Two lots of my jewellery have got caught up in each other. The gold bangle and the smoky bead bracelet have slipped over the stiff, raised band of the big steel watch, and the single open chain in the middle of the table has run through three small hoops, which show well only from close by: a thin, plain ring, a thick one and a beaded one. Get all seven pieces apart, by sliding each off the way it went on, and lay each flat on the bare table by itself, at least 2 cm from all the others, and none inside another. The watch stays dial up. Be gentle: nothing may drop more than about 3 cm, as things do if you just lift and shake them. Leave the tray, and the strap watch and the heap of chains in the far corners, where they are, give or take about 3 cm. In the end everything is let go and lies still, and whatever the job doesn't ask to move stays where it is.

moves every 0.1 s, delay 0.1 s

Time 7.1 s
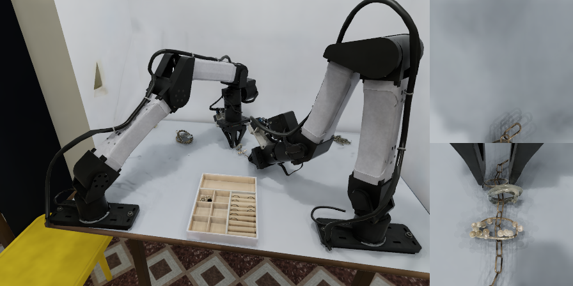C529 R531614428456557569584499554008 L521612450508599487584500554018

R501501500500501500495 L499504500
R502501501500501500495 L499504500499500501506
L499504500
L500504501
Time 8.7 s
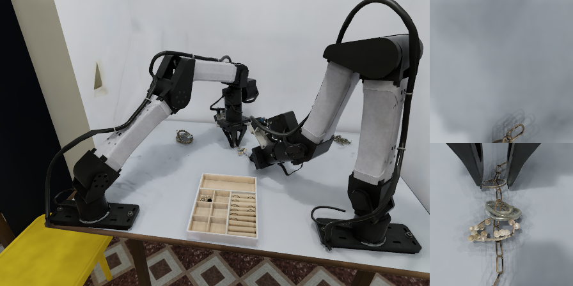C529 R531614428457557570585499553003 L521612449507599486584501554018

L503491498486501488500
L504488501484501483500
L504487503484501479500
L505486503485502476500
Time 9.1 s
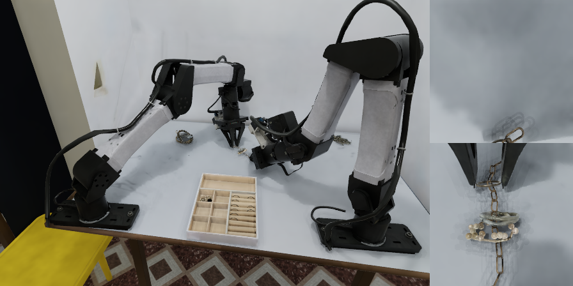C529 R531614428457557570585499553003 L520611449518594470584501555018

L503487504491503481500
L501489507496503486500
L498491510500503490500
L495492512502502492500
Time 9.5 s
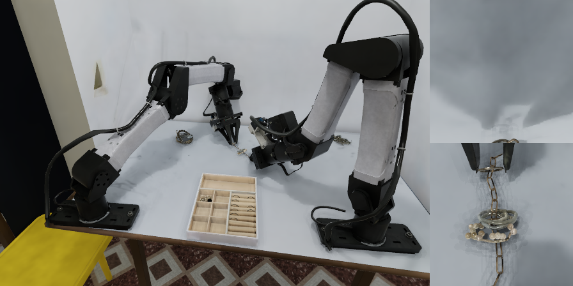C529 R531614428457557570585499553003 L519609451530588463584494554018

L492494515503501494500
L491494516504501494500
L490495517506501497500
L489495517507500499500
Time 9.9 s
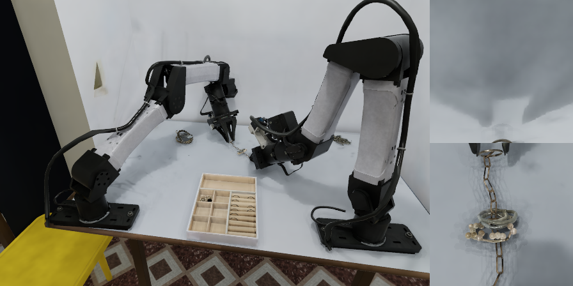C529 R531614428457557570585499553003 L516609455533588465584490554018

L486495519511499505500
L483495521514499509500
L479492519517497514500
L477488517519495517500
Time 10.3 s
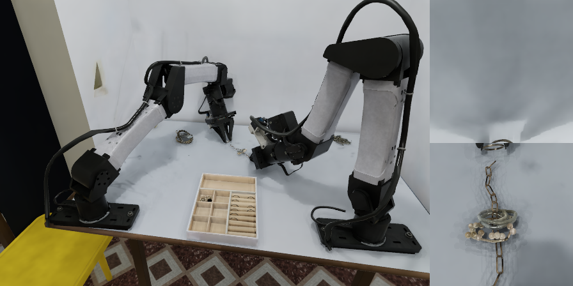C529 R531614428457557570585499553003 L514612460529592473584489553018

L473489515521493521500
L472490512521493522500
L479490508516495517500
L480490507515494516500
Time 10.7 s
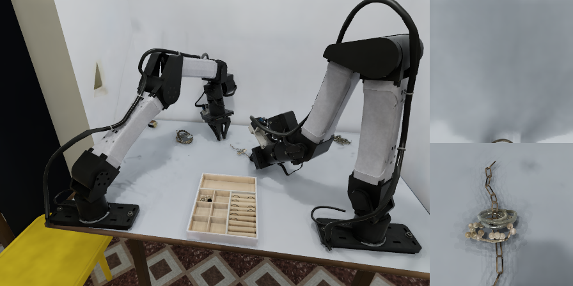C529 R531614428457557570585499553003 L508612463513599489583495555018

L481490508515494515500
L480490507515494515500
L483490506512495512500
L486493505509496509500
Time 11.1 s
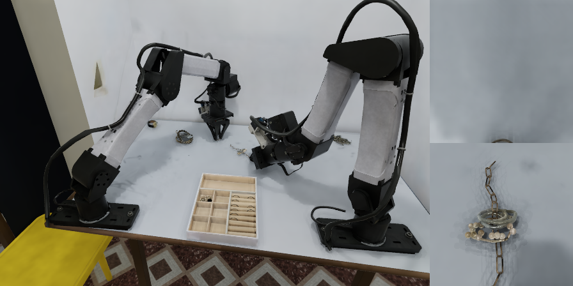C529 R531614428457557570585499553003 L505612464501600500581500558018

L488495505508497507500
L488498504508497507500
L488499503507497506500
L489499502505498506500
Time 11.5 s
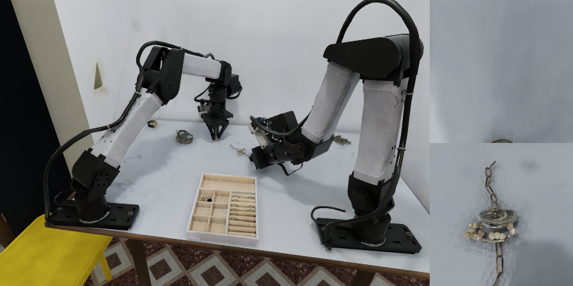C529 R531614428457557570585499553003 L504612465497600505581500559018

L490499501504498505500
L491499501503498504500
L492499500502498503500
L492499500502499503500
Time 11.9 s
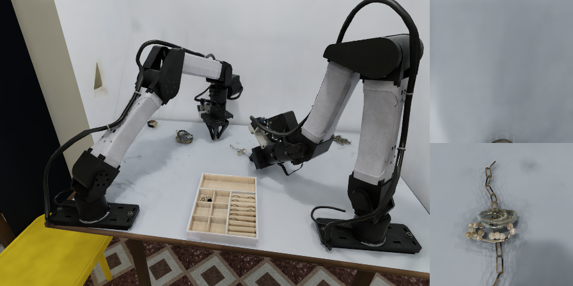C529 R531614428457557570585499553003 L503612465495600507580500560018

L493499500502499503500
L493499499502499502500
L495499499
L496499499
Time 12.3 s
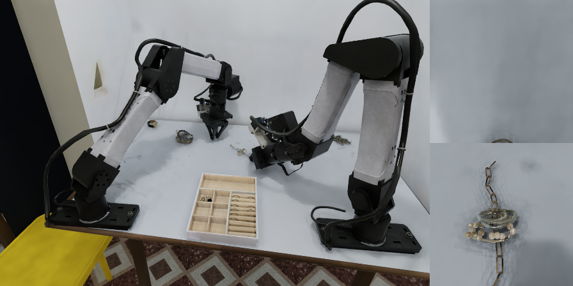C529 R531614428457557570585499553003 L502612465493599509580500560018

L498499499
hold
hold
hold
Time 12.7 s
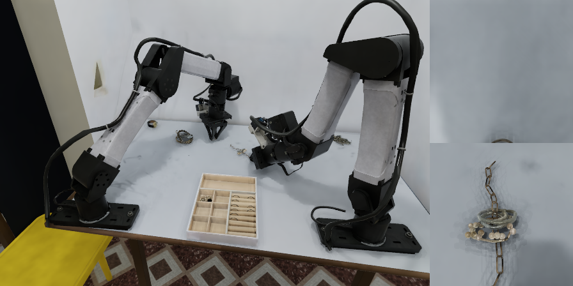C529 R531614428457557570585499553003 L501612465492599509580501560018

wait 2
L501499500
L501499500
L502499499
L502499499
L501499500500500500526
L501499500500500500526
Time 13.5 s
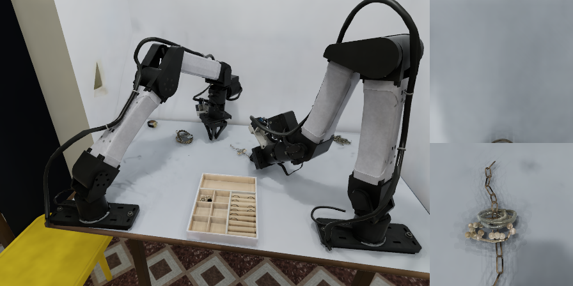C529 R531614428457557570585499553003 L501613465492599509580501560030

L502498501500500499514
L502497502
L502498502
L502498502
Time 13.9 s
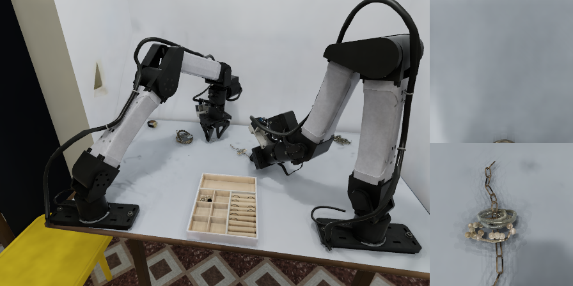C529 R531614428457557570585499553003 L501613464492599508580501560043

L503493503
L503489503
L503484504
L503482504
L510481496498501498500
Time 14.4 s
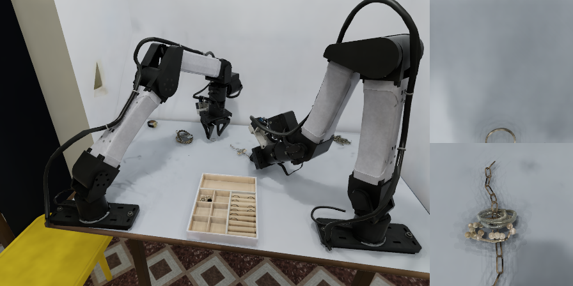C529 R531614428457557570585499553003 L501609464492599508580501560043

L518480489496502496500
L528486480492502493500
L538495469488504491500
L544501463485505490500
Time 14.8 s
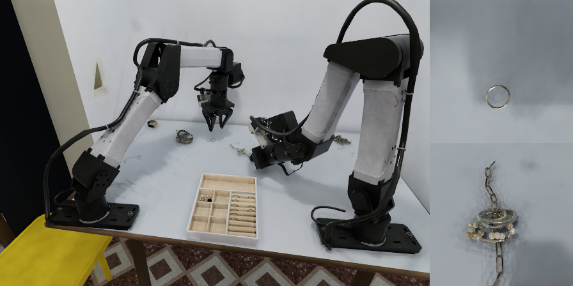C529 R531614428457557570585499553003 L507600460498600503581500559043

L545502461484504490500
L541502465486503490500
L537501469488503490500
L528502476490502492500
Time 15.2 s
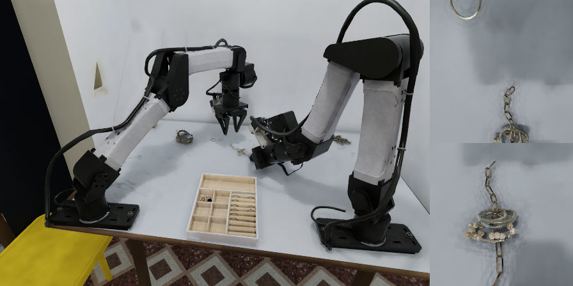C529 R531614428457557570585499553003 L519599449507599489584500555043

L521503481492501493500
L513505488494501496500
L507506492496500499500
L505506495
